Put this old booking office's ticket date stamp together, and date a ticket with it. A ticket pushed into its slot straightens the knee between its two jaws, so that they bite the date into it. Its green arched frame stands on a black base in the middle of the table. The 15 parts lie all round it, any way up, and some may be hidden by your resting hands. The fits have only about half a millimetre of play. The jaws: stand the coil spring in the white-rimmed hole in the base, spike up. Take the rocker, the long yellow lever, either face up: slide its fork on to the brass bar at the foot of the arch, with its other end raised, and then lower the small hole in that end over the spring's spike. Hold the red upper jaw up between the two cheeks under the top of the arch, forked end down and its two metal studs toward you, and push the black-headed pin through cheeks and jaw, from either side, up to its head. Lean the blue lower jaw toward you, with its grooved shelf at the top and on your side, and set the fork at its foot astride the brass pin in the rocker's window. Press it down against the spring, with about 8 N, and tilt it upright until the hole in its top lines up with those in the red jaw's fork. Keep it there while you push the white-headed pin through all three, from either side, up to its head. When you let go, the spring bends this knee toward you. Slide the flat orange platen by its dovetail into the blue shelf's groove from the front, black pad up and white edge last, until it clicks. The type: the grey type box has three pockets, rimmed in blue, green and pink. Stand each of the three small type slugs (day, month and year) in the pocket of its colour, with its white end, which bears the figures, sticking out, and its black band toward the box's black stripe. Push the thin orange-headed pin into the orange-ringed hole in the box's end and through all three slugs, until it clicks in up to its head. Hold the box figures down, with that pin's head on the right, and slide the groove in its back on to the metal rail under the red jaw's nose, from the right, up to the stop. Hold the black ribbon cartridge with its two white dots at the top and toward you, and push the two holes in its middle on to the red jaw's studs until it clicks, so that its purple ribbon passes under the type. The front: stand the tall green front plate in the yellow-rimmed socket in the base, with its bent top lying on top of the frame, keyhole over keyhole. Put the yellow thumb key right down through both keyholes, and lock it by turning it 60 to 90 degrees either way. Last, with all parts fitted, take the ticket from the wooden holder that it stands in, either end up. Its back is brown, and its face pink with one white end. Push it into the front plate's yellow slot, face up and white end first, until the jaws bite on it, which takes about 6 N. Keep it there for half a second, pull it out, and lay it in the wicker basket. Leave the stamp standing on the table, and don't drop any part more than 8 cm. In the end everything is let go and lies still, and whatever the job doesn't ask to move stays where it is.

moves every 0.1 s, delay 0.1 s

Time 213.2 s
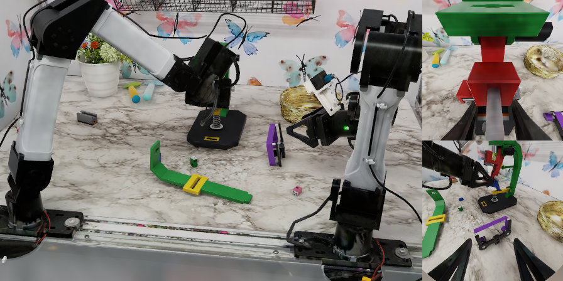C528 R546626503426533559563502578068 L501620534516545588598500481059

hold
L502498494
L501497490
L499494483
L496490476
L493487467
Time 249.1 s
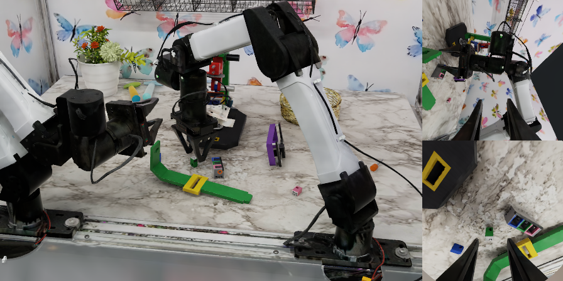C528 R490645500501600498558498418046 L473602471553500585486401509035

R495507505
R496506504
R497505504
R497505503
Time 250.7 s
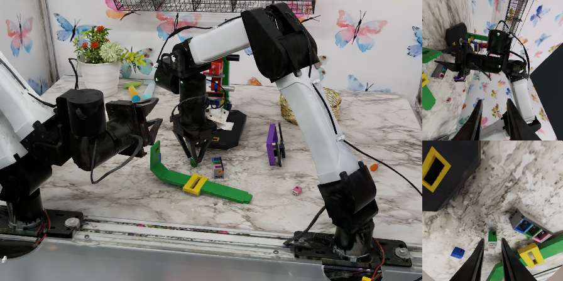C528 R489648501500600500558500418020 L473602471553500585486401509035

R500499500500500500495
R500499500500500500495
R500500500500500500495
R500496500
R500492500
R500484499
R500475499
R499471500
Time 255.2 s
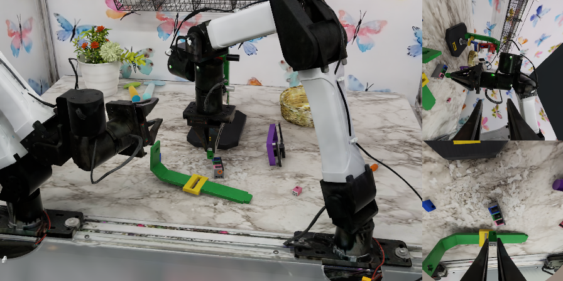C528 R499635490501600499597498476013 L473602471553500585486401509035

R507503509502477501490
R507504508501480501490
R506504509501481501490
R506504509501485501490
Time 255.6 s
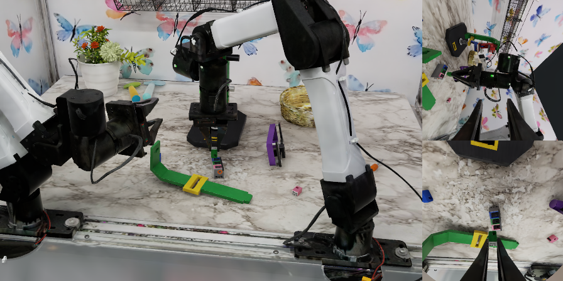C528 R501636492501600500600499496013 L473602471553500585486401509035

R506505509501488501490
R504505507501492501490
R503505505500495501490
R502505504500496501490
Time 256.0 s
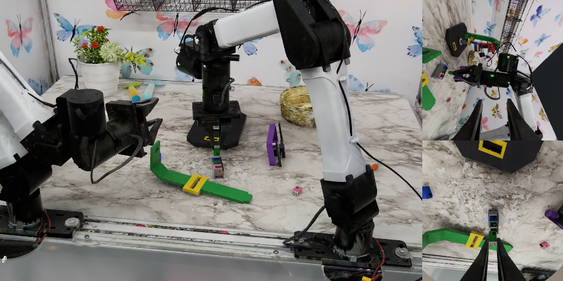C528 R502636494501600500600499506013 L473602471553500585486401509035

R502505503
R501505503
R501505503
R501505502
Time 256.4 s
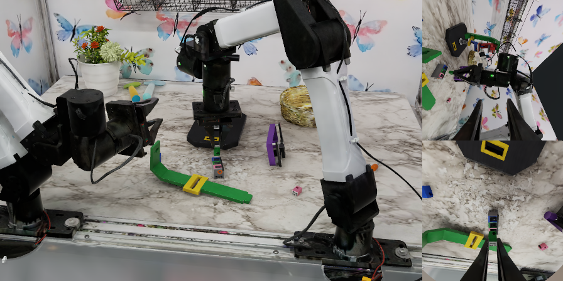C528 R502636495500600501600500508013 L473602471553500585486401509035

R501505500
R501504499
R500502498
hold
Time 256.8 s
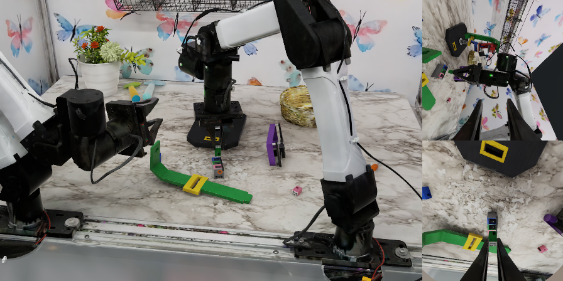C528 R502637495500600501600500509013 L473602471553500585486401509035

hold
hold
R499503498
R498505497
R499506498
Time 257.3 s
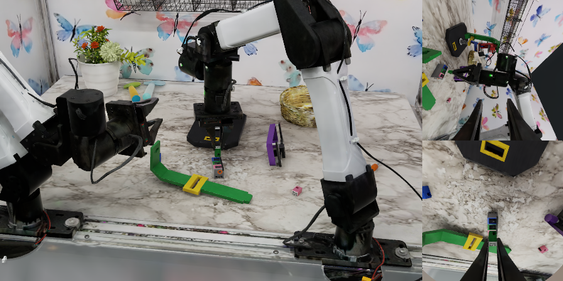C528 R502637495500600501600500509013 L473602471553500585486401509035

R498507498501500500490
R498506499
R498504500
R498501502
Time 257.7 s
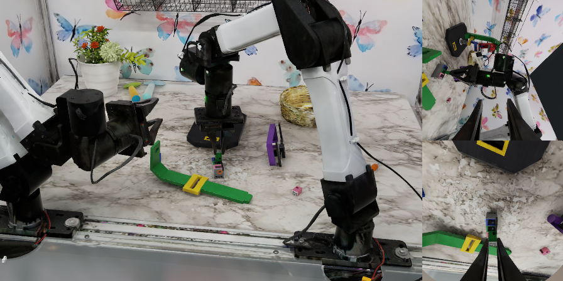C528 R503639494500600500600500509013 L473602471553500585486401509035

R498501501
R498502500
R499502500
hold
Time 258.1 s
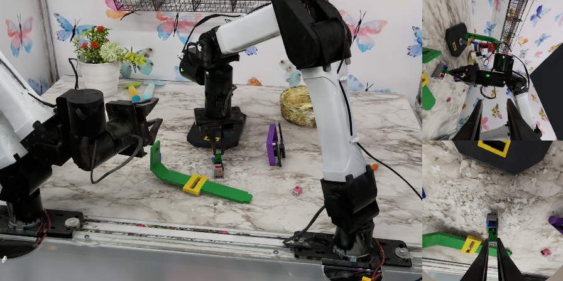C528 R503640495499600501600500509013 L473602471553500585486401509035

R499501500
R499502500
R499502499
R499502500
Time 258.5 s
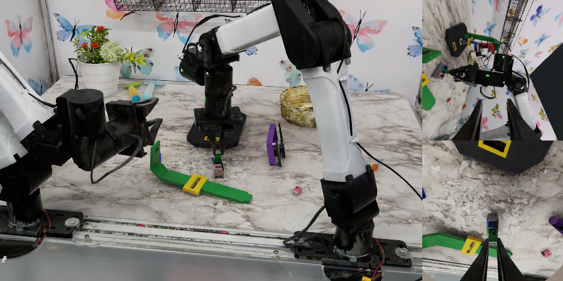C528 R502640495499600501600501509013 L473602471553500585486401509035

R500502500
R500502500
R500502499
R500503499
R500502500
R499502500
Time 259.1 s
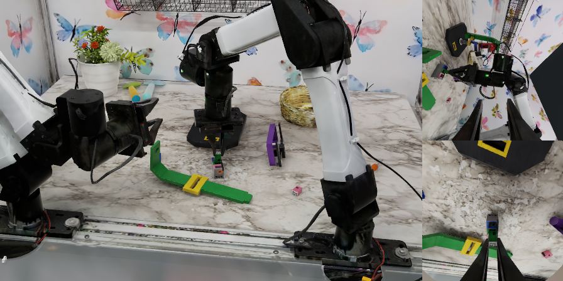C528 R502641495499600501600501509013 L473602471553500585486401509035

hold
R500501500
R500501500
R500502500
hold
R500503500
R500504500
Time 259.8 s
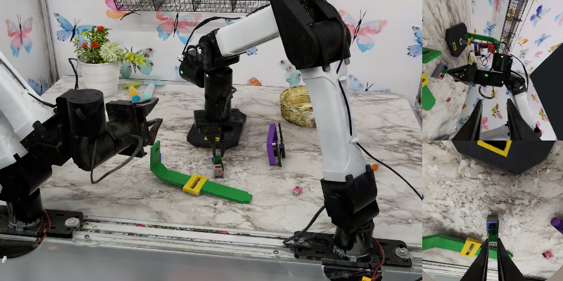C528 R502641495499600501600501509013 L473602471553500585486401509035

R500505500
R500505500
R500505500
R500505500
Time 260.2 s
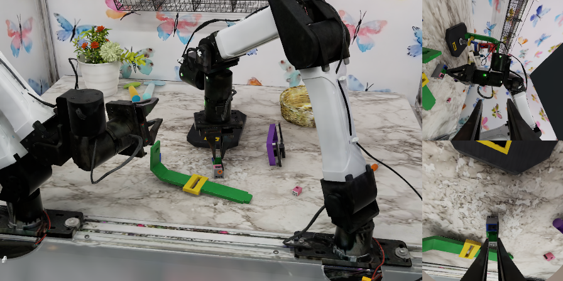C528 R502643495500600501600500509013 L473602471553500585486401509035

R499505501
R499505501
R499504501
R500502500
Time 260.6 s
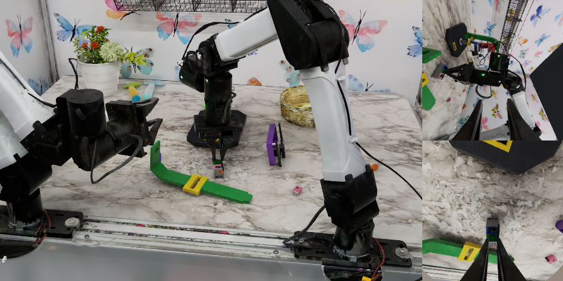C528 R502644495500600501600500509013 L473602471553500585486401509035

hold
hold
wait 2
R500500500500501500526
R500499500500500500526
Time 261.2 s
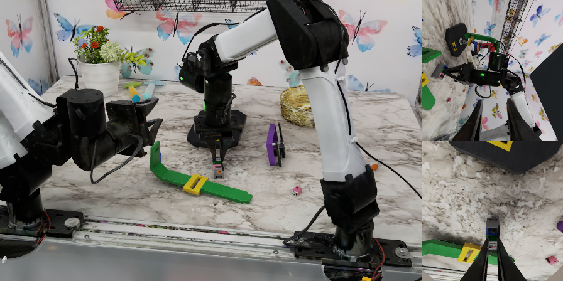C528 R502645495500600501600500509015 L473602471553500585486401509035

R500499500500500500520
hold
R500495500
R500491500
R500482500
R500473500
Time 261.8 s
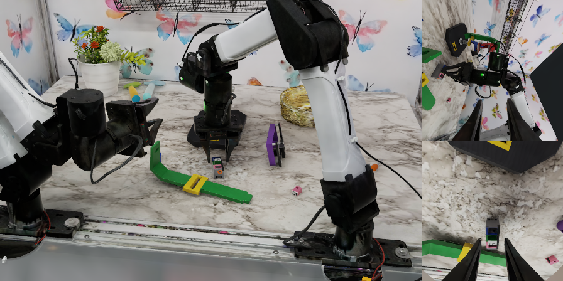C528 R503644494500600501600500509038 L473602471553500585486401509035

R499474501 L503501499502501504500
R499479501 L506503498503502507500
R500485500 L513506496506504514500
R500486501 L519508494508506519500
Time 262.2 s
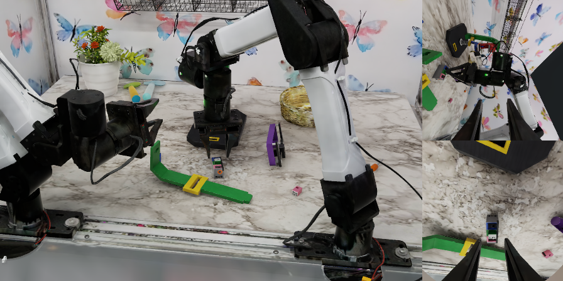C528 R503642494501600500600499509038 L473603471553501585489401507035

R499485502 L526510493509507522500
R498486502 L529511493510508524500
R498486502 L532515492510508525500
R498489502 L534516492510509525500
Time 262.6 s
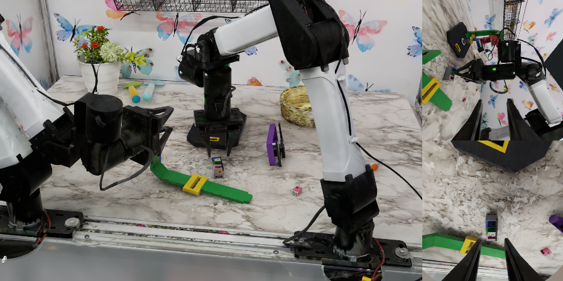C528 R503640494501600500600499509038 L480606469557505582511401499035

R499494501 L536517493510509524500
L537518493509509524500
R500502500 L539519493509509524500
L540519493509509523500
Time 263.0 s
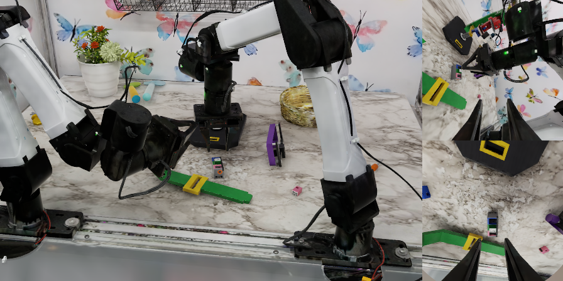C528 R502638495500600501600500509038 L490613467561513578535407488035

R500502500 L541521494510509524500
L540523495510509524500
L541523496510509524505
L540523496510508524505
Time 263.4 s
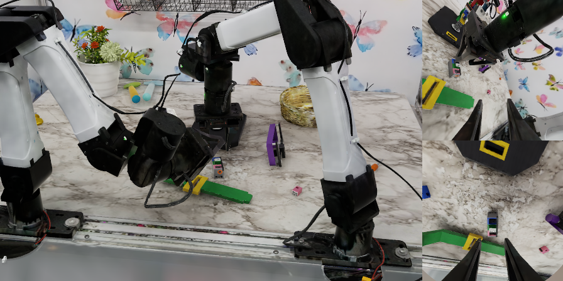C528 R502638495500600501600500509038 L502620465563521574555420476036

L540524497510508525500
L539525497510508525500
L537526499510508526500
L535528499511508526500
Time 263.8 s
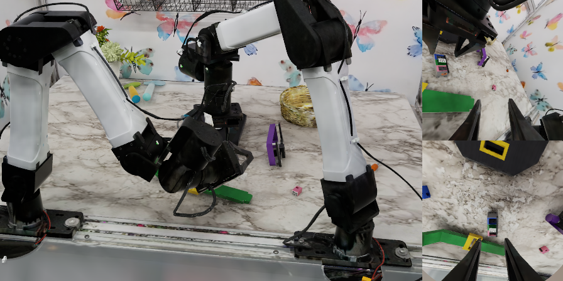C528 R502638495500600501600500509038 L515627464563529572569436465040

L533528500511508527500
L532528501511508527500
L530526502511508527500
L526525503510508526500
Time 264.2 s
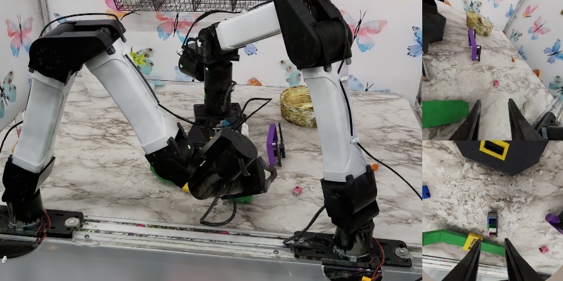C528 R502638495500600501600500509038 L527635463561537570578458454040

L516520503508506520500
L512519503507505519500
L511518503507505518500
L513516503507504517500
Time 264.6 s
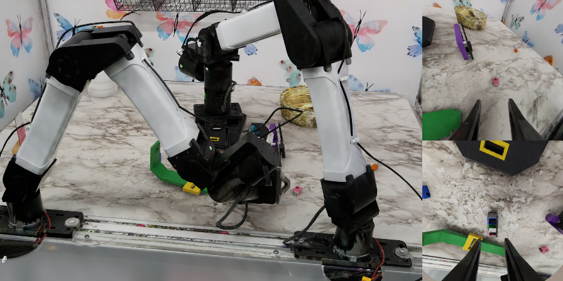C528 R502638495500600501600500509038 L533640464558543569581477446040

L509514504505503514500
L507513505505503512500
L506512505505502511500
L507512505505502511500
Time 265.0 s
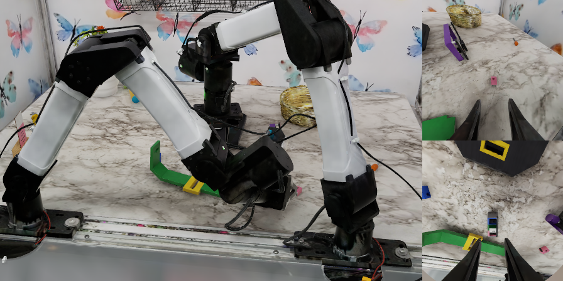C528 R502638495499600501600500509038 L536642464555547569581490442040

L506509504504501509500
L505509504503501507500
L505509505502501506500
L505510505502500504500
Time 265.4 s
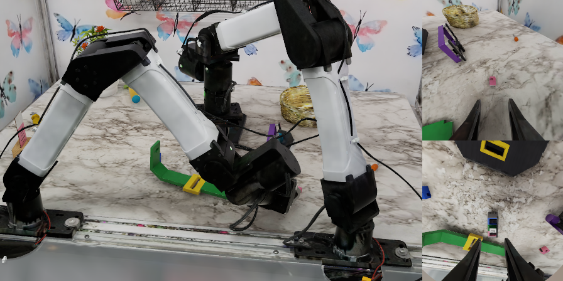C528 R502638495499600502600500509038 L538644464553549569580498440040

L504508505501500503500
L503506504
L502504503
L503504503
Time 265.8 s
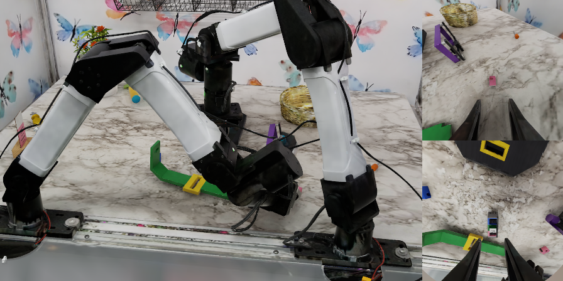C528 R502638495499600501600500509038 L538645465552550569580500440040

L503503503
L502503503
L500502502
hold
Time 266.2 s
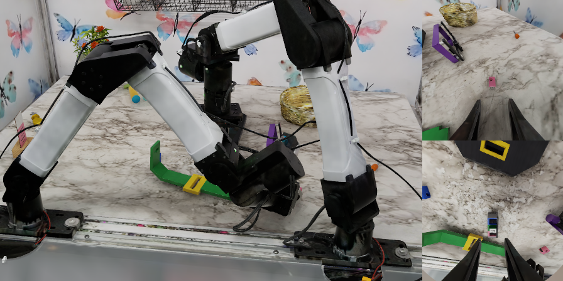C528 R502638495500600501600500509038 L539646465552550570580501440040

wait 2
L502502503
L505503506500499501500
L506505509
L506506510
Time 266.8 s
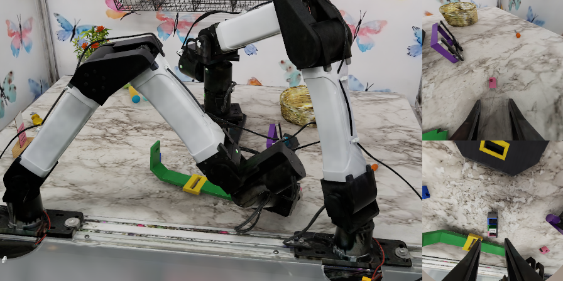C528 R502638495500600501600500509038 L539647466551550570580501440040

L505506508
L506506506
L507503504
L507502504
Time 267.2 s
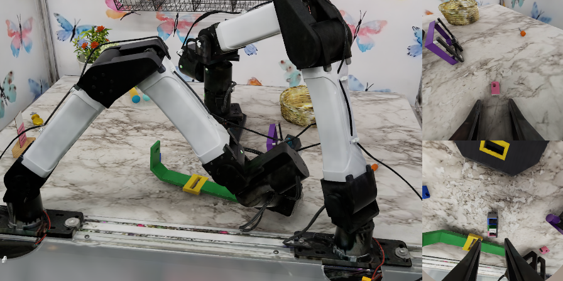C528 R502638495500600501600500509038 L540649469549551571581504441040

L508501504
L507500503
L507500503
L507500502
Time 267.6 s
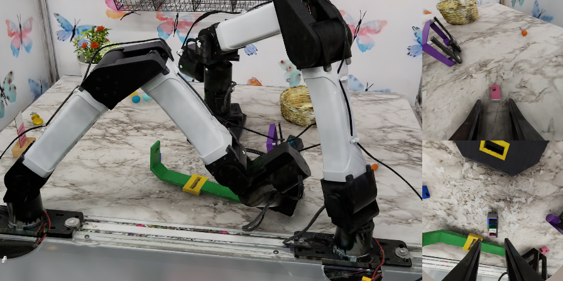C528 R502638495500600501600500509038 L541650471549551571581504441040

L506500501
L505500500
L503500500
L503500499
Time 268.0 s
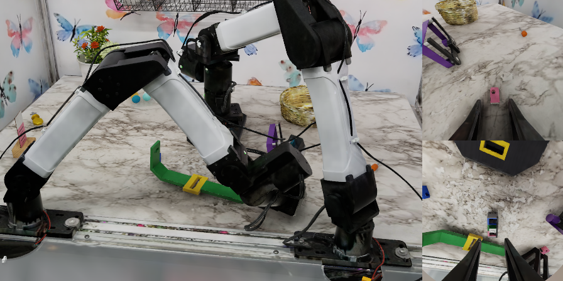C528 R502638495500600501600500509038 L542651472549551571581503441040

L503499499
L503500499
L502500499
hold
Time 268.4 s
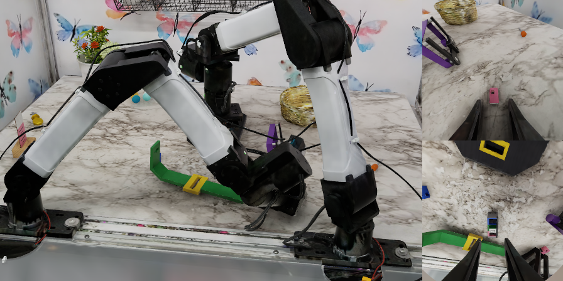C528 R502638495500600501600500509038 L543651472550551570581503441040

hold
hold
hold
hold
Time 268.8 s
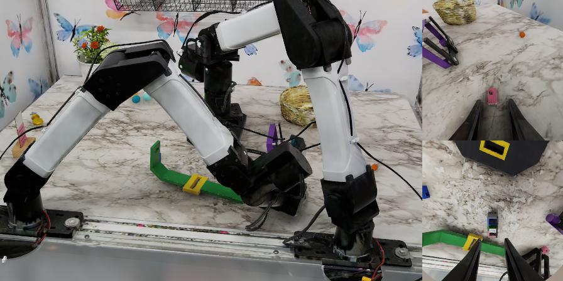C528 R502638495500600501600500509038 L543650471551550570580502440040

L499500501500500500467
L499500501500500500467
L499500500500500500483
L499500500500500500494
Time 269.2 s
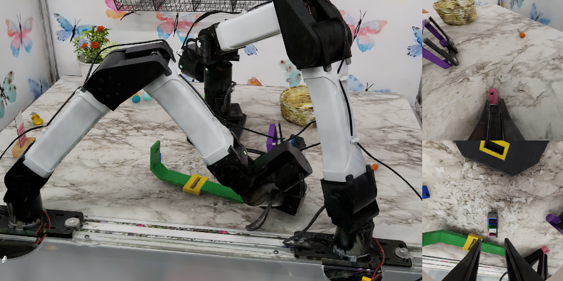C528 R502638495500600501600500509038 L543650472551550570580501441013

L499500499500500500494
L499501500500500500494
L499497500
L499493500
L499494500
L499494500
L499494500
L499494500
L499494500
L499494500
L499494500
L499494500
L499494499
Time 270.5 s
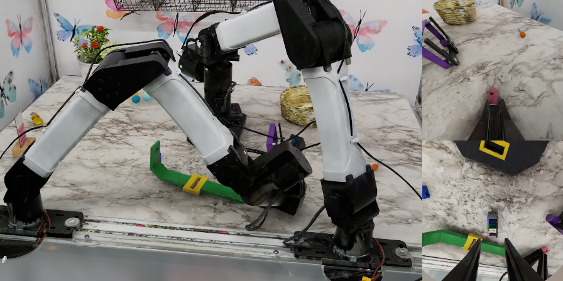C528 R502638495500600501600500509038 L543650472550551570580502441013

L500494499
L501496499
hold
hold
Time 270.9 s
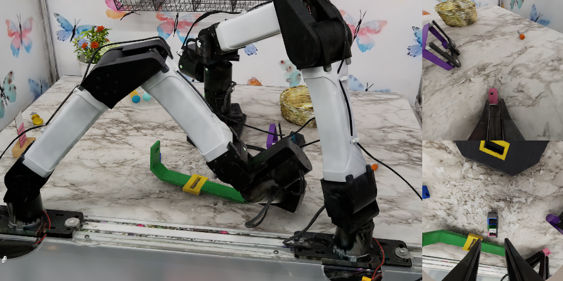C528 R502638495500600501600500509038 L543649472551550570580502441013

hold
R508494495 L499500501502502504490
R516489491 L497498502504503507490
R529485489 L495497502506506512490
R537478491 L494494503507507515490
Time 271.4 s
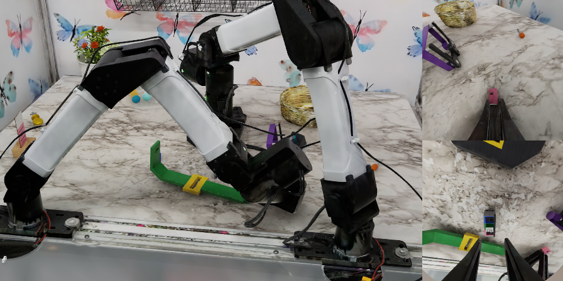C528 R505639492502600499600498509038 L543649472550551570579506439013

R538477495503501502500 L494494503506507515490
R540483497503500502500 L493494505506508516490
R541489496 L493494506506508517490
R539493496 L494494506506508516490
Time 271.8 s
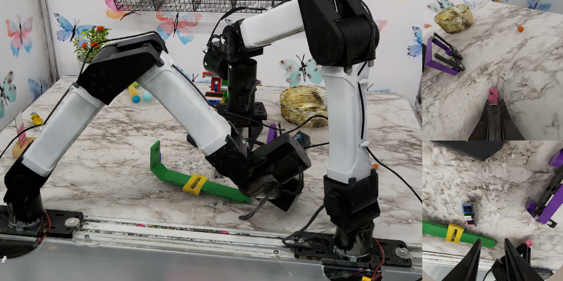C528 R517635490501600500600499507038 L540647472548554570573520435013

R539493499503498501500 L493494505506508517490
R539493501503497501500 L494493505506509517490
R537494501503497501500 L495492504506509516490
R539496502504497501500 L495490505506509515490
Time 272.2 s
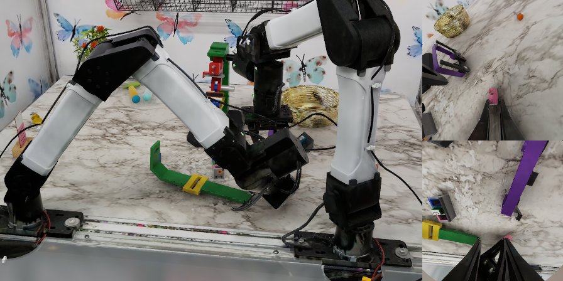C528 R530636488501600498600499505038 L537647473544558569563536431013

R540498502504496501500 L495489505506509515490
R537498502504496501500 L496490505505509514490
R534499504505496501500 L494490506505510517490
R532500504505495501500 L492490507506511519490
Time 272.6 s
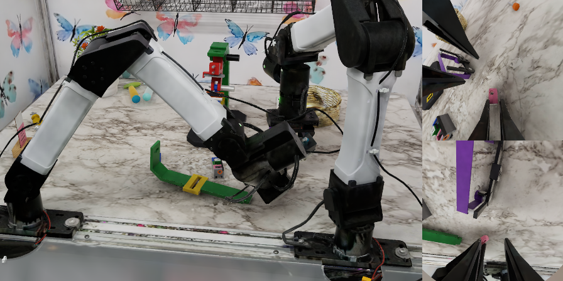C528 R543637487501600497600499505038 L534645475541560568550548428013

R527500503504496501500 L490489508506513521490
R521499504504496501500 L489488508506514522490
R511496504505496501500 L489488508506514522490
R505495504505496501500 L488489507506515523490
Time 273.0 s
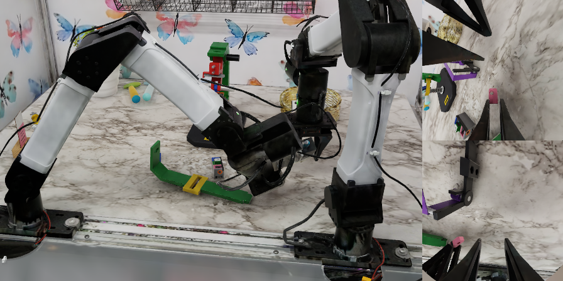C528 R551639487500600497600500506038 L530643477536565567530561426013

R502493504505497501500 L488490507505515523490
R502493504504499501500 L488490507505516523490
R502493504503499500500 L488489508504516522490
R502493503503500500500 L488489508504516522490
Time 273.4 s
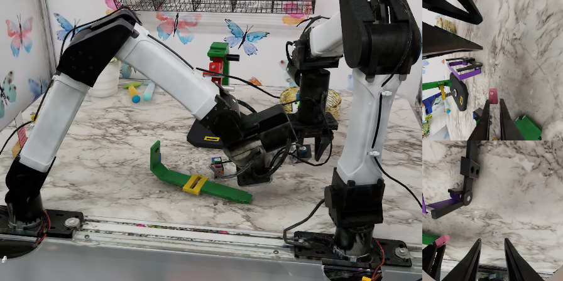C528 R551639487500600499600500508038 L525641479530569566504568427013

R501494503 L487490507504516522490
R501495503 L487491507503517523490
R501497502 L487492507502517523490
L487491508502517522490
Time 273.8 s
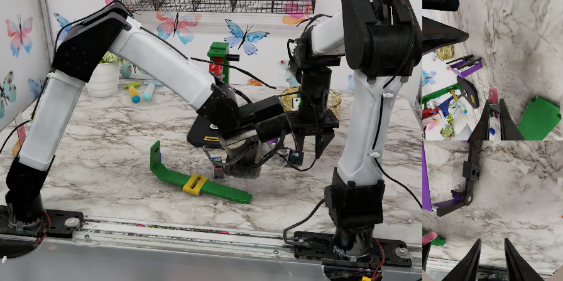C528 R552638487500600501600500509038 L520639482524573564477569431013

L487491508502517522490
L487492507501518522490
L487493506500518522490
L487493506500518522490
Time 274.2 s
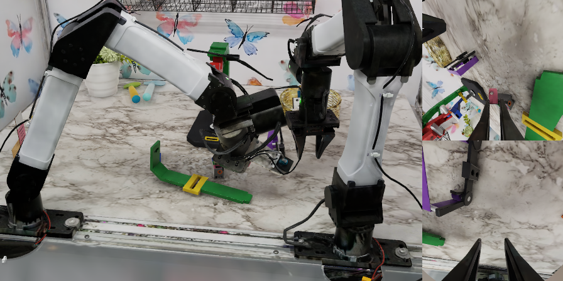C528 R552638487500600501600500508038 L515637484518576562452562438013

L487493506499518522490
L488494505499519522490
L488494505498519522490
L488495505498519522490
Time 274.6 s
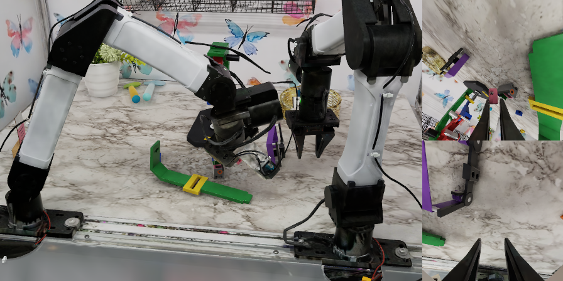C528 R552638488500600502600500508038 L511637486512579560430549448013

L488496505497519521490
L488497504497519521490
L488498504496519522490
L489498503496519521490
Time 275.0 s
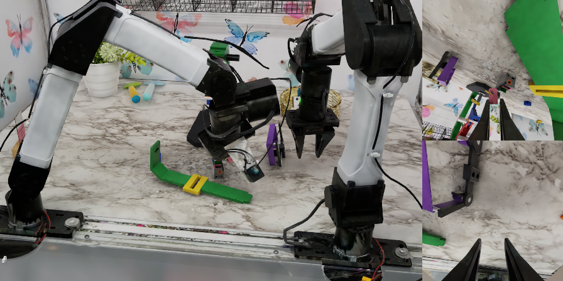C528 R552638488500600502600500508038 L507636488506582557414533461013

L493498502496514516490
L492503501496515517490
L491504501495516519490
L493505501495512515490
